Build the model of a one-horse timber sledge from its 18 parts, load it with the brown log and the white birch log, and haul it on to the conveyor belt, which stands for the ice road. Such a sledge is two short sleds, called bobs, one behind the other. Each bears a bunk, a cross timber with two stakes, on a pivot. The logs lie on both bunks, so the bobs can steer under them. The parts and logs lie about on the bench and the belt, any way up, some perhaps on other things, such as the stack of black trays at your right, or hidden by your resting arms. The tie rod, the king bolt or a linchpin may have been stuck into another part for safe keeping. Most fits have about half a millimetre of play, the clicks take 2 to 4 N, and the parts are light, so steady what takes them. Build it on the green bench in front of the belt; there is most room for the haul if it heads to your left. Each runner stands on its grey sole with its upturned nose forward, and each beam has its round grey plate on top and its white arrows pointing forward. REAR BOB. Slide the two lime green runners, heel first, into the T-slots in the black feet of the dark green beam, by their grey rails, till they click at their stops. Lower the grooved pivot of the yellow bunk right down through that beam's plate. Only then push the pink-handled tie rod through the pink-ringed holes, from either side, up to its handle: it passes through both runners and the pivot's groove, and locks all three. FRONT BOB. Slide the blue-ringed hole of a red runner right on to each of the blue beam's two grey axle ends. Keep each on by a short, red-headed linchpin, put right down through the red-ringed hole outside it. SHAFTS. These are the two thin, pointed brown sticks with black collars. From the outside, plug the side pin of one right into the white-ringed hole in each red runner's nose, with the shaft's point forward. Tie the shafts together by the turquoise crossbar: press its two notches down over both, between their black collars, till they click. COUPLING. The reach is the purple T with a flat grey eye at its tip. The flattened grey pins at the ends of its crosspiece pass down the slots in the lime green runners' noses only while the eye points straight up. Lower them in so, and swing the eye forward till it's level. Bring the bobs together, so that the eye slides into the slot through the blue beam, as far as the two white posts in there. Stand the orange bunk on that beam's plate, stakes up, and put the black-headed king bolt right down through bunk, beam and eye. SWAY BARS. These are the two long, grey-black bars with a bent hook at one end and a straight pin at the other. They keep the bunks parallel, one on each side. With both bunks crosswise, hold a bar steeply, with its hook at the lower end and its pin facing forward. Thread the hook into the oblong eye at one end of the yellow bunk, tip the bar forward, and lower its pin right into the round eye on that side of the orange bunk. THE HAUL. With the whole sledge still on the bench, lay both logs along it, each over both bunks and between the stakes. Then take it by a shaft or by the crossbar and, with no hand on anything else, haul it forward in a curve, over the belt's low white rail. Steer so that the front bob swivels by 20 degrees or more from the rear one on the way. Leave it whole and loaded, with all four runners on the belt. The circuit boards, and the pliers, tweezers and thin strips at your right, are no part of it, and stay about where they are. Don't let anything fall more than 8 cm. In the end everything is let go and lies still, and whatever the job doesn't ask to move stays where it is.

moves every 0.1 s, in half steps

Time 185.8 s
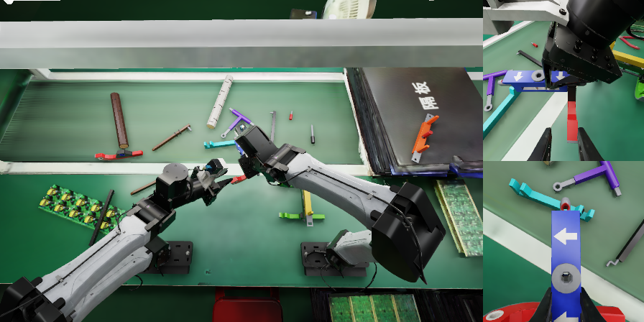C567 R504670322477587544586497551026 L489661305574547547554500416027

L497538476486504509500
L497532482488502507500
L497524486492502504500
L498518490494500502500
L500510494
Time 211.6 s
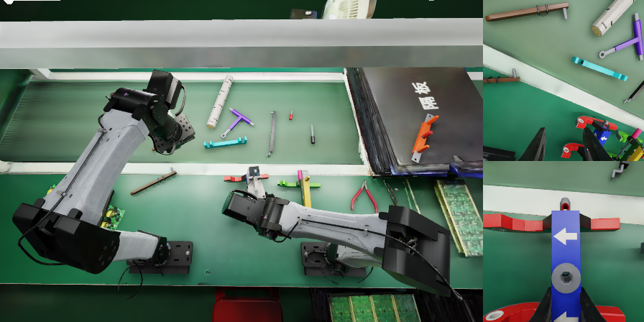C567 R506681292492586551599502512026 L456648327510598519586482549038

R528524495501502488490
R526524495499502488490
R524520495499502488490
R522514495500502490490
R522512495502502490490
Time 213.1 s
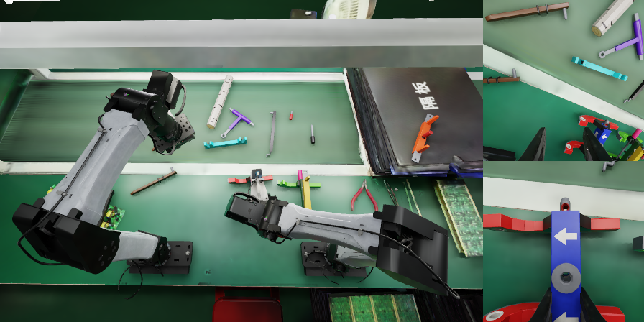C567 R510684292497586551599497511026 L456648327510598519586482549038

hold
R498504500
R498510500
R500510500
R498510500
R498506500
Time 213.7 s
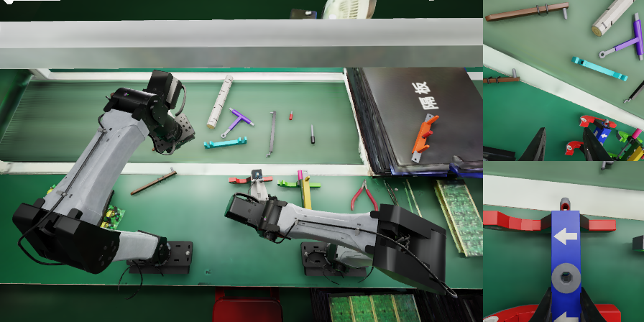C567 R510685292498586551599496511026 L456648327510598519586482549038

R498506498
R506508496498500498515
R516510493496502494515
R515492487496502494514
R515472479496502496500
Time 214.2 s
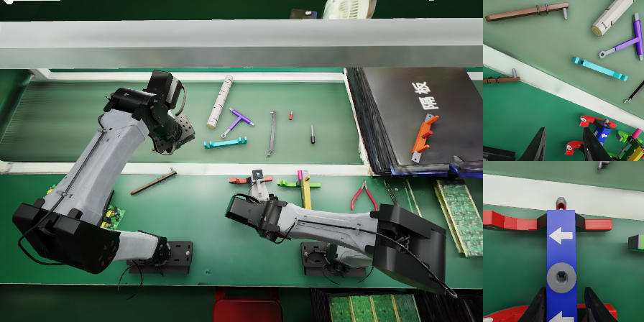C567 R512685291500586551599494510040 L456648327510598519586482549038

R501452476498500502500
R483432479500498510500
R483446487500500510500
R492470490498500506500
R502490492
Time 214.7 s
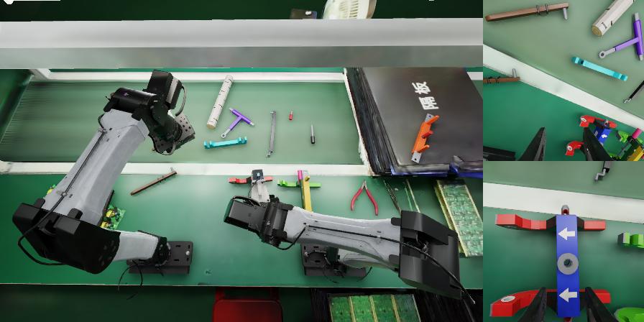C567 R511678289497585552599496511040 L456648327510598519586482549038

R500492492
R496492492
R496492492
R494492494
R492492494
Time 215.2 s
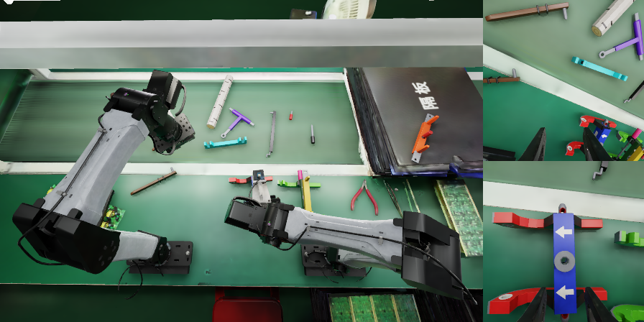C567 R511677289498585552599496511040 L456648327510598519586482549038

R492496496
R494500496
R498502496
hold
hold
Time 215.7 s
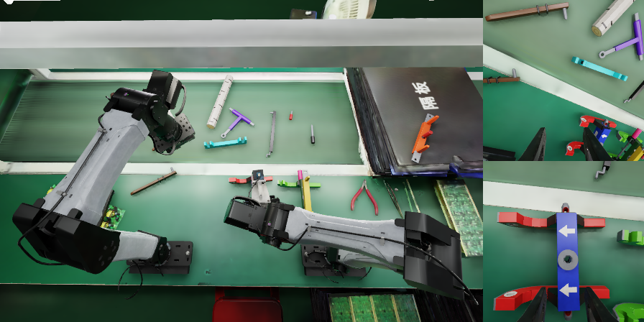C567 R511677289497586551599497511040 L456648327510598519586482549038

hold
hold
hold
R528490505498502496500 L525510515506506502500
R554480510498502492500 L549518530514510503500
R581472510496500490500 L570526541518512507500
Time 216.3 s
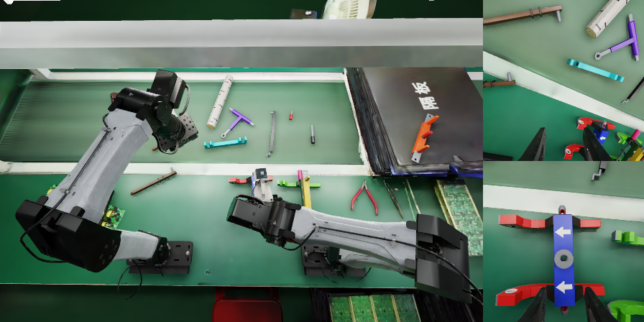C567 R513673289495586551599499510040 L460649330510597522587481545038

R578482509495500486500 L564526537516510507500
R582492504493496482500 L560528541518508507500
R582494502491496480500 L558528545522506507500
R588490506491496482500 L566530549524508509500
R572494503493496484500 L558526539520506507500
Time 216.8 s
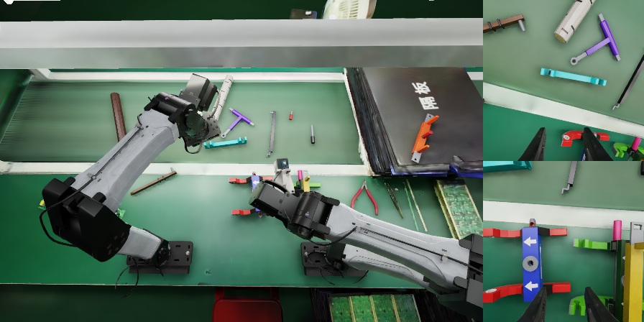C567 R526666292498586550600498508040 L473654337509595531592480534038

R568494501493494486500 L558524543522506507500
R570494503491494486500 L558520549524506507500
R576486509492496490500 L570522553528510509500
R562492503494494490500 L560518545524508507500
R556488503494492490500 L564512547524508505500
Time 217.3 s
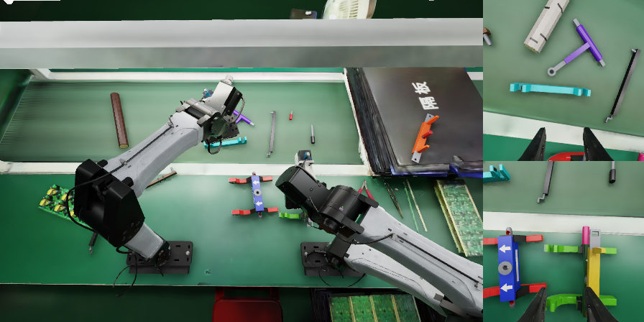C567 R539661295500587550600497505040 L485660344507591540595481525038

R556484505494492492500 L568508549526510505500
R565474513494494494500 L581510554528514507500
R544476510496492498500 L566506543524512505500
R541472512496490498500 L566506543524512507500
R547474514496492498500 L568504545526512507500
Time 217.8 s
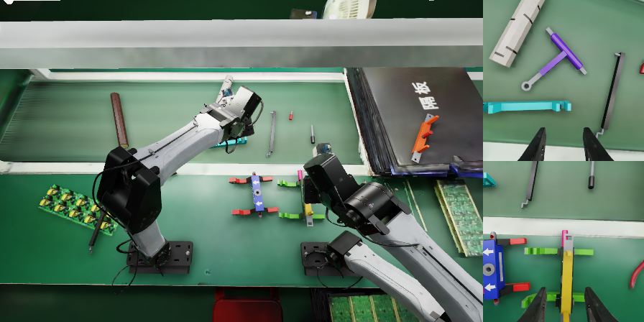C567 R551656297502588548600496503040 L497665350508587548597482516038

R559464519498496500500 L582508550528516507500
R539472514500492500500 L566508537522512507500
R537472514500490500500 L566508537522512507500
R543472518500492500500 L570506543524512507500
R563462527502498500500 L582510548526516507500
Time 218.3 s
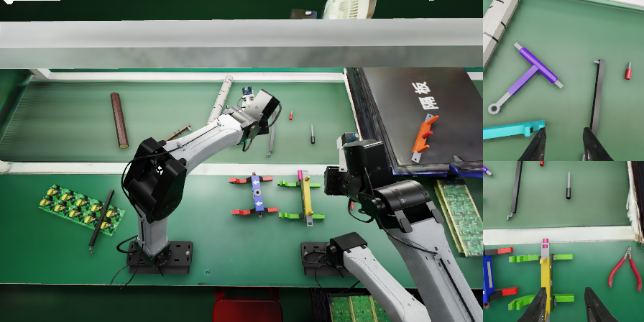C567 R563648301504587550600498496040 L510670357509582556599485506038

R541472522502494500500 L566510535522512507500
R539478524500492498500 L564510533520512507500
R545480526500494500500 L568506537522512507500
R566472533502502500500 L580508544526516507500
R551476530 L568510533522514507500
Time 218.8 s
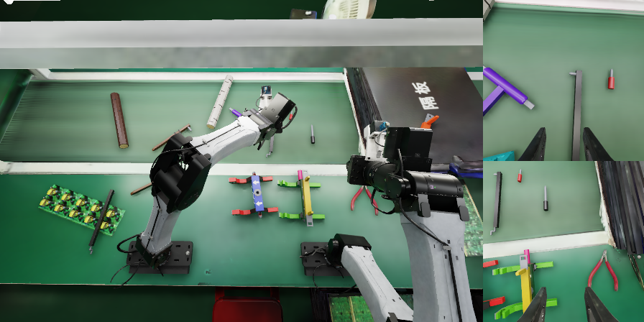C567 R576642305509586550599496488040 L522674364511577563599489495038

R547480530502496500500 L565516529520514509500
R555482532502498500500 L570514533520514509500
R570478537504502500500 L582514540524514509500
R555484532 L567512529520512507500
R554486534504498500500 L567516525518512505500
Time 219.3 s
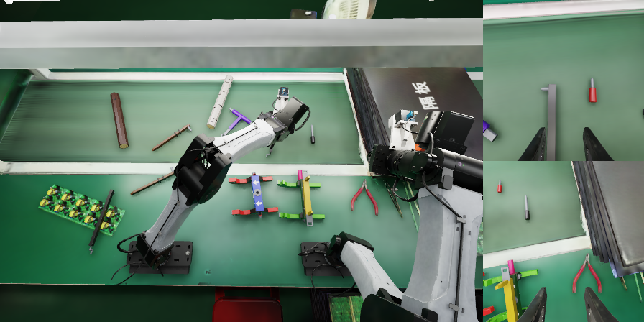C567 R589640309512587547598496483040 L534680369513572568599495486038

R560486537504500500500 L571516529520510503500
R574482543506504498500 L584514538522510501500
R560488537 L569514527518508501500
R560490537504502498500 L540510510512506503500
R568488539504504500500 L518500501508504504500
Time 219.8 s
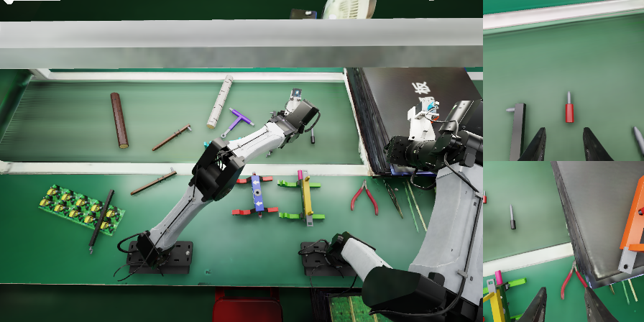C567 R601638313515588546597496477040 L545684374517567572598497480038

R584488542504506500500 L510488502508500500500
R590492542504508500500 L510488502508500500500
R588492542504506500500 L512488501508500498500
R582490542504506500500 L512490501508500498500
R558494533 L510490502506500498500
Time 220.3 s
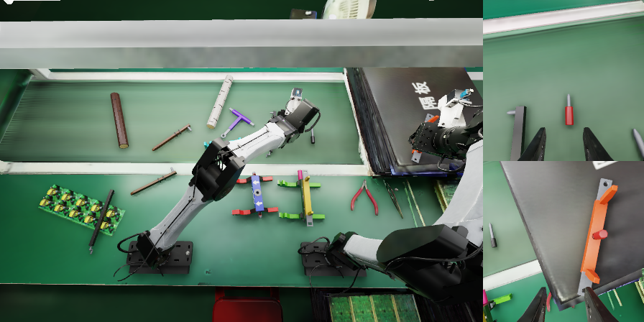C567 R618636319518588544595496468040 L545683375517566573598498480038

R547496530504500500500 L508496498
R543498526504500500500 L506498498
R547496528
R541502522504502502500
R533502521
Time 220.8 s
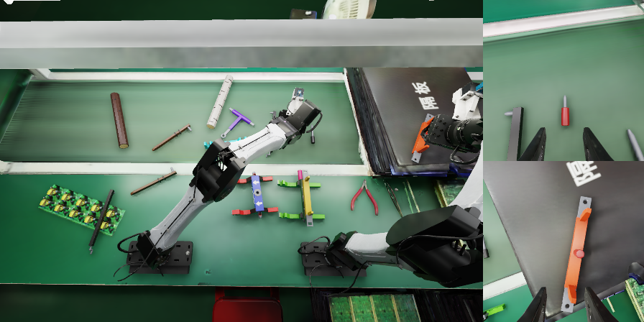C567 R625635322520588544594495466040 L546683375517565574598498479038

R527502517
R527502519
R525504515502500502500
R525506515
R523506513
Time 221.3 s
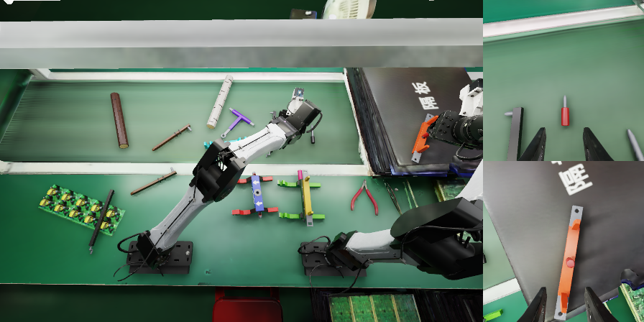C567 R629634324521587544593495464040 L547682375517565574598498479038

R519508511
R514508509 L498504500
R508510508 L498504500
R508508508 L498504500
R508508508 L498504500
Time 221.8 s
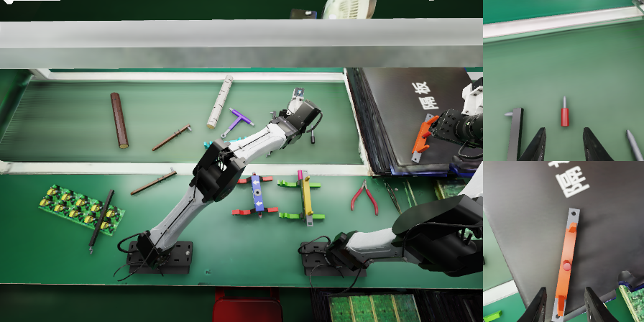C567 R630634325521587544593496464040 L547682375517564575598497479038

R508510508 L498504500
R506508506 L498504500
R504504504 L498504500
R502500504
R502498504
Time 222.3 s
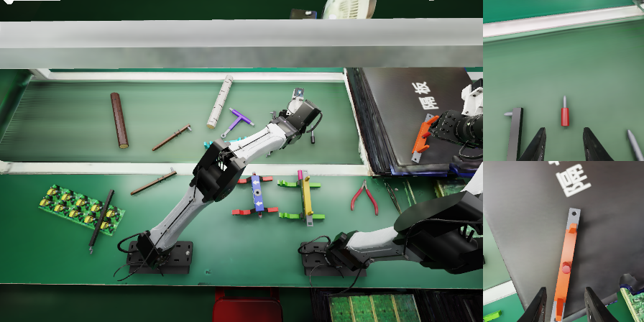C567 R631635325519588544594497465040 L547683375517565574598498479039

R502498504
hold
hold
hold
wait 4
R504514508502502498492 L500516508500500500492
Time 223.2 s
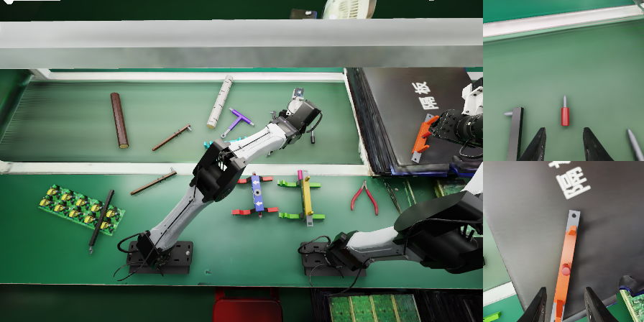C567 R631635326520587545594497465038 L547683375517565574598498479037

R509526516504502496492 L503530514498500500492
R511534518504502496495 L503534516498500500495
R506538510 L505530516
R504534506 L501520516
R500532504498502500500 L501508518
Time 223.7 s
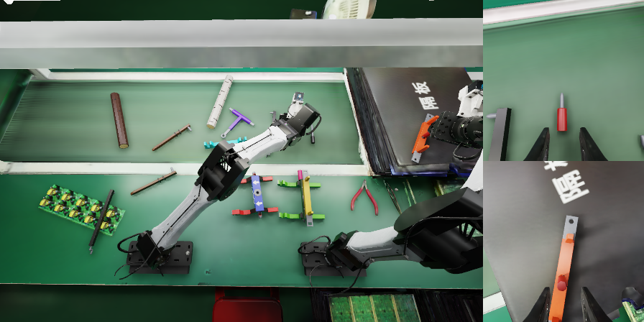C567 R633639328522585547594495465033 L548690376517566573598498479031

R498530500 L499506518
R496528500 L499508516
R494526498 L499504512
R492528496494502504500 L499506512
R492528498494502504500 L501504512
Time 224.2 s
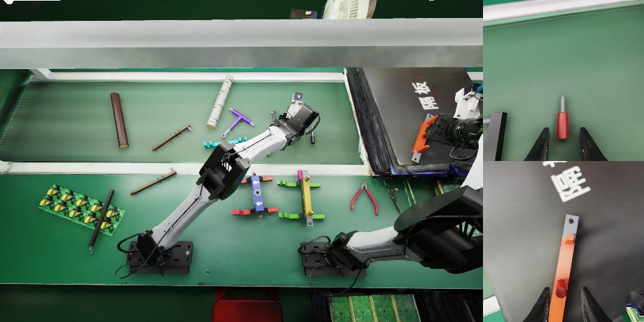C567 R634642329522585547594495465033 L548692378517566573598498479031

R492528496494502504500 L501502512
R492526496494502504500 L498502510
R492522494494502504500 L496498508
R492520496 L496496508
R492520496 L496494508
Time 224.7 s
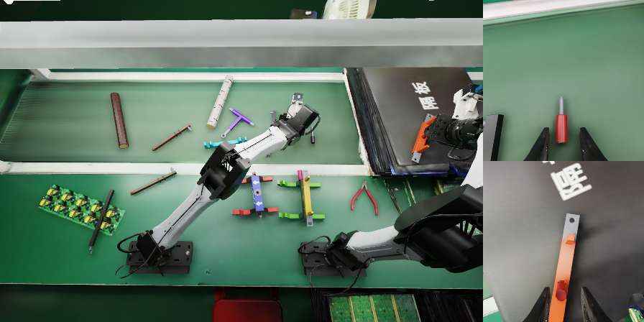C567 R634643329521586547594496465033 L548693378517566573598498479031

R492518494 L496494508
R494516494 L498494508
R496510496 L500494506
R498506498 L502496502
hold
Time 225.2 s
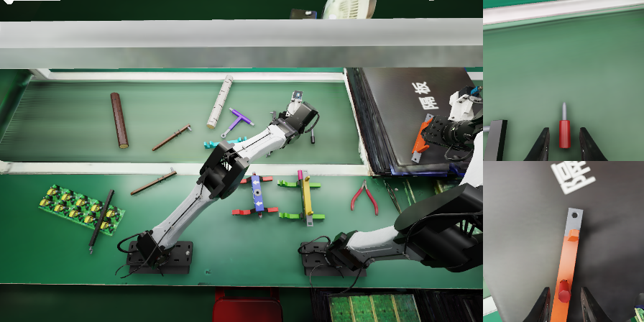C567 R633645328521587545593496464033 L548692379517565574598497479031

L500504498
L500504498
L500504498
L500504498
L500504498
L500504498
L500504498
L500504498
L502506496
L502506494
L502506494
L502506496
hold
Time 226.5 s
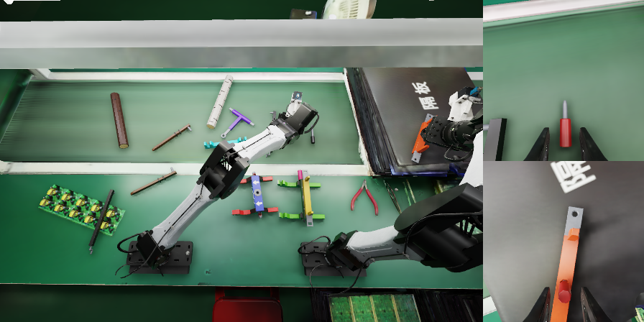C567 R633645328521587545593496464033 L548692379517566573598498479031

hold
hold
R500500500500498500468 L500500500502498500468
R500500500500498500468 L500500500502498500468
R500500500500500500487 L498500502502498500487
R498502498500500500491 L498500502502498500491
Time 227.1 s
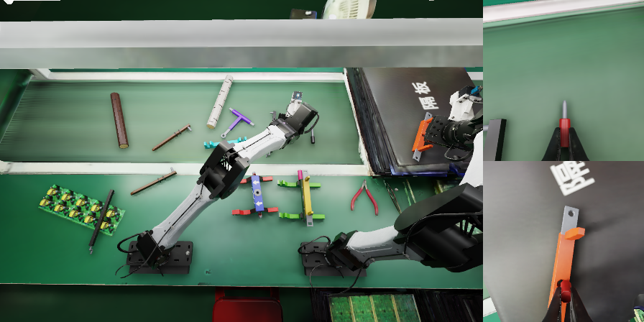C567 R633645329521586545593496464010 L548692379517565574598498479010

R498502496498500502491 L498500500500498500491
R496502496498500502491 L498500500500498502491
R496502496
R498502496
hold
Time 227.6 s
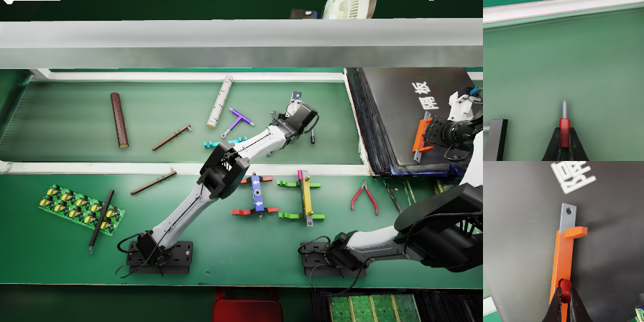C567 R633645328521587545593496464010 L547692379516565574598498480010

hold
hold
hold
hold
R498496498 L500494496
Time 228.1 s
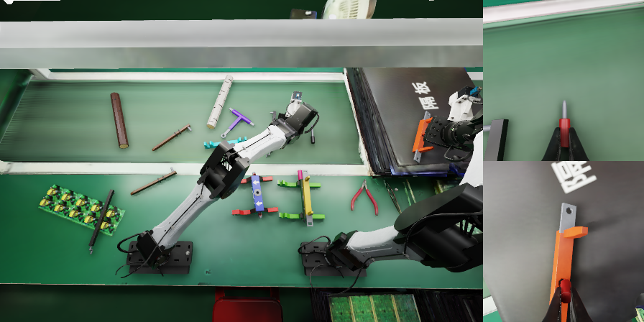C567 R633645328520587545593496464010 L547692380516565574598498480010

R496494498 L500488496
R494490498 L500482496
R492488498 L498476496
R492484498 L498470496
R490480498 L498464496
R492474498 L500456496
R494468498 L502450498
R498464502 L502450500
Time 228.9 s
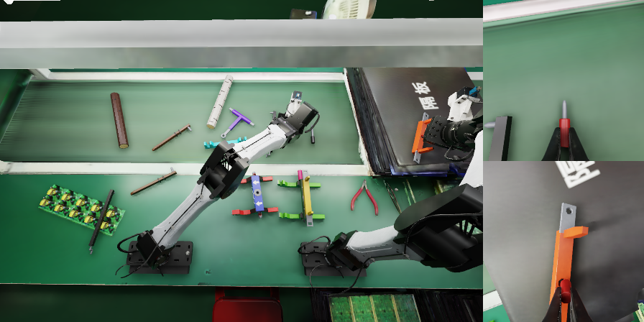C567 R631644327519588543594497465010 L547692379514567573598500481010

R502460508 L506452502504502496491
R507460514506500494491 L506458502504502494491
R507468514506500494491 L506458502504502494491
R507474514506500494491 L506458502504502494491
R507478512506500494491 L506458502504502494491
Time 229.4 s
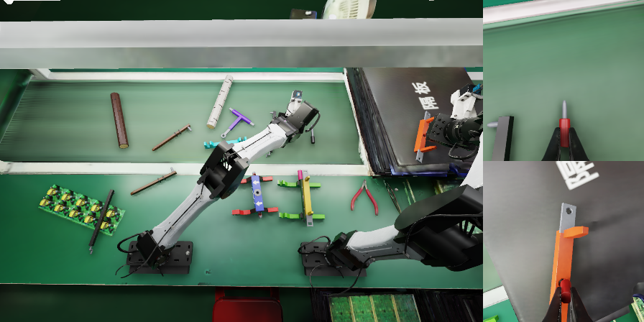C567 R631642327518589542594497465010 L547691379514567573598500481010

R509476514508500494491 L506460502504502494491
R509476514508500494491 L506462502504502494491
R509476514508500494491 L506468502504502496491
R509478514508500494491 L504482502
R506484510506500496491
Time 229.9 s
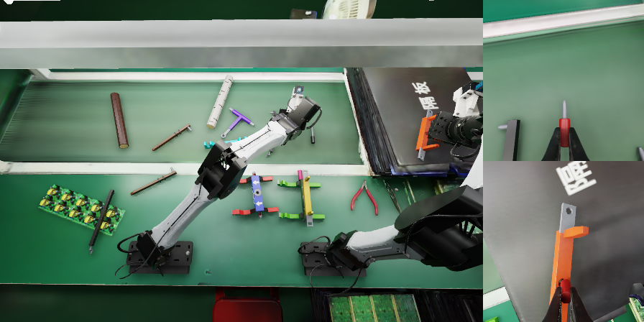C567 R631640327519588544594497465010 L547685379516565574598498480010

R504490508 L502510500
R504494506 L502510500
R502496504 L502508500
L500508500
L500508500
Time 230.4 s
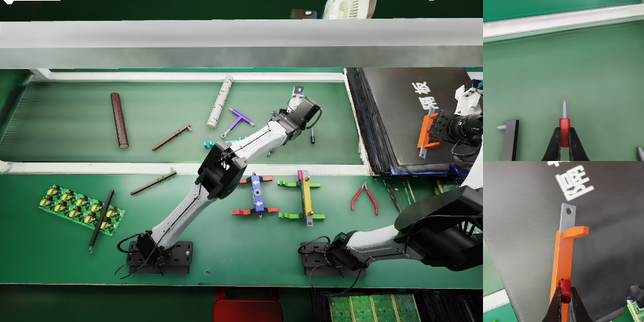C567 R632639328521587545594496465010 L547685379516565574598498480010

L500508500
L500504500
L500504500
L500504500
R504502500495502488491 L487502479484494497490
R510502500491504478491 L472500457468486495490
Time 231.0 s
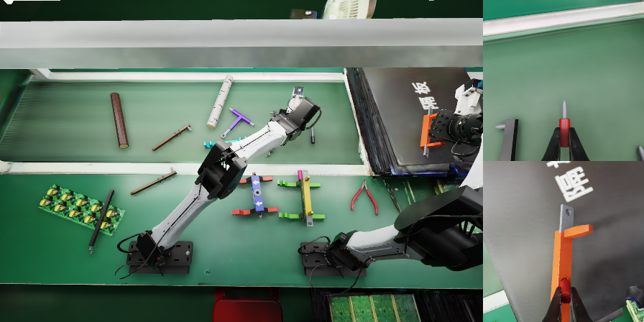C567 R632639329523587545593494465010 L547687378516567572598497480010

R508506498489506472491 L459496438456480494490
R506510492487506473491 L451480430450476492490
R503510488487506473491 L451462428449474488490
R505504488489506470491 L449454426447472486490
R503502488489506468491 L448458422445470488490
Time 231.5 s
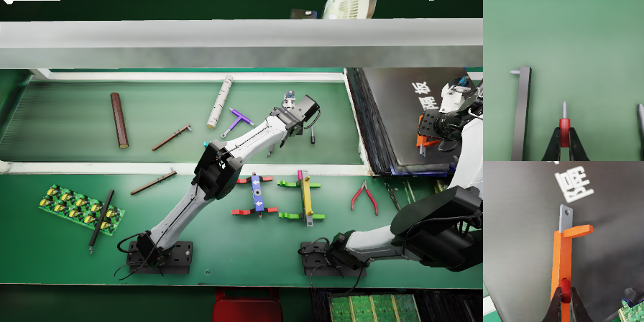C567 R631641331535586538592478466010 L541687365512585552599490493010

R505502488489506468491 L446466420444470491490
R505502488489506468491 L438472419442470493490
R507502488489506468491 L432476415440470495490
R503504488489504472491 L432470415440468493490
R498504490489502474491 L438464415442468493490
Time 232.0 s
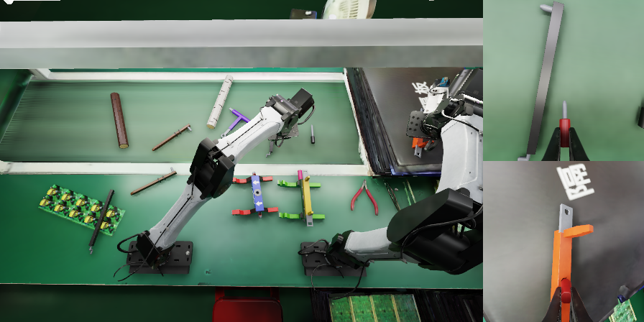C567 R630643331547582533587462469010 L534684352512596524598485512010

R500504490491502480491 L444462412442470491490
R501502488493502484491 L444464410440470493490
R505504486496504490491 L442470408440470493490
R505506484496504492491 L440472411440470495490
R503508482496502494491 L440472411440472497490
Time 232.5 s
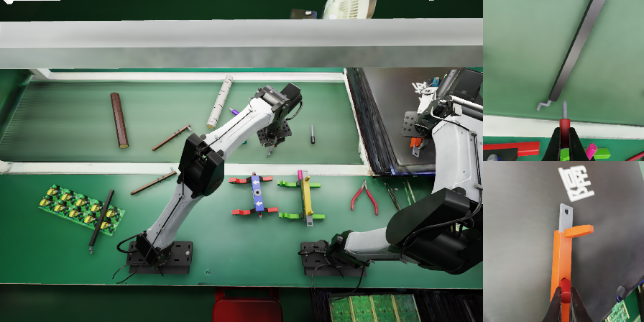C567 R629644332552580531585457469010 L527679339517598496594485531010

R503510482496502496491 L446466416442472495490
R501508482496502496491 L446466414440472495490
R501506482496502496491 L444466410440472495490
R501506482494502496491 L446464412440472495490
R501506482494502496491 L448462414442474495490
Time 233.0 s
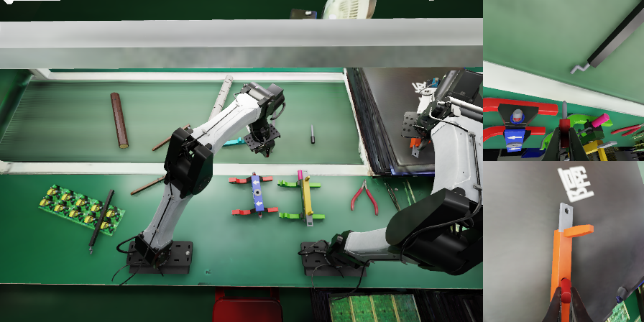C567 R629644332552579532584456469010 L519676327525592470588492547010

R501506480494502498491 L463464434454480498490
R501506482494502498491 L463470440458480498490
R501506482494502498491 L466474445460480498490
R501506484 L464476448462482500490
R499506488 L468480459470484501490
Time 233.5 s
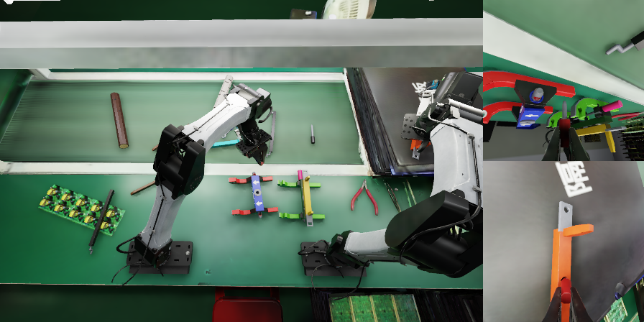C567 R629645331554579530584455469010 L514675320531585457583498555010

R500504494 L472486463474488503490
R500504496 L474490463476490505490
R500504496 L479492471478490505490
L479492473480490505490
L477492475482490505490
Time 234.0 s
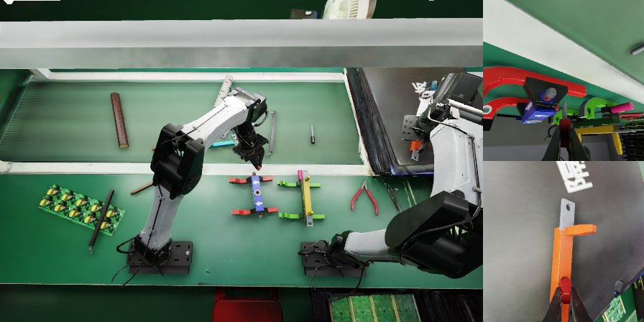C567 R629645330554579529583454469010 L512676317531582452582502557010

L479492477482490505490
R500500504 L481486481484490505490
R500500504 L485482485486490503490
R500500506 L485480485488492505490
R500500506 L485480485488492505490
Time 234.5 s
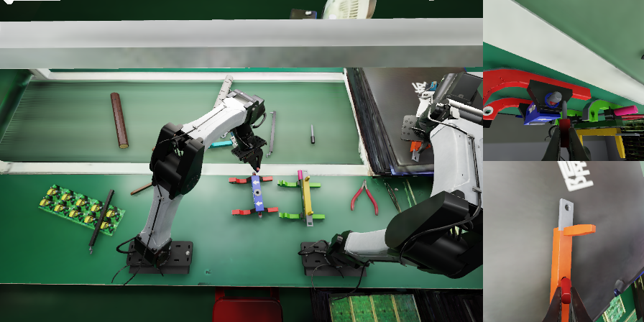C567 R629645329554579528584454470010 L511678316532581450582503558010

R500500506 L485478485488492505490
R500500504 L485480485488492505490
R500498504 L487482483488494505490
R502500504 L487488483488496505490
R502498504 L491494486490498504490
